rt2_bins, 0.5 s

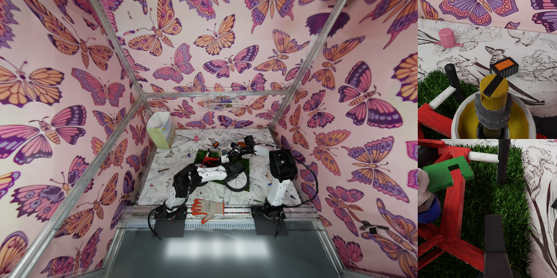R 386 -101 87, 11 84 -53, 99 -13 0, 18. L 327 -25 144, 91 26 -32, 27 -96 -2, 22. Camera -116 49 883, 64 1 -77, 0 -100 -2

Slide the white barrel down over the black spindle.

0 128 128 128 128 128 128 255 119 121 128 128 128 111 255
